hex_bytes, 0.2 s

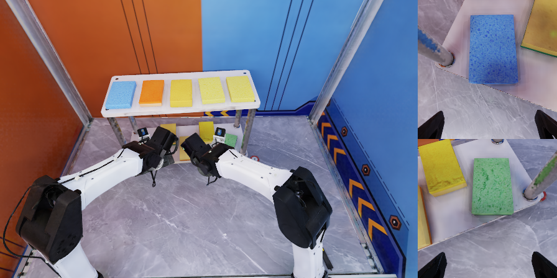R 33 673 476, 20 73 65, 96 0 -29, 91. L -212 680 473, -27 79 54, 91 2 42, 96. Camera 810, 0 76 65, 100 0 0

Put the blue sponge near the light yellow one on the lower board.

8018067FC8008008000AE7FC8067FC800800800002
